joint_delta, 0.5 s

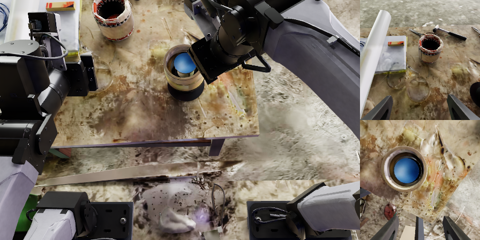R joints 32 88 82 -66 2 0, 285 -51 185, 27 14 -95, 53 -85 2, 59. L joints -2 48 35 -20 -1 -1, 298 228 185, 84 0 -55, -1 -100 -1, 77. Camera -13 0 711, 32 3 -95, 0 -100 -3

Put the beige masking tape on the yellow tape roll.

R522425454481483491501 L500500500500500500501
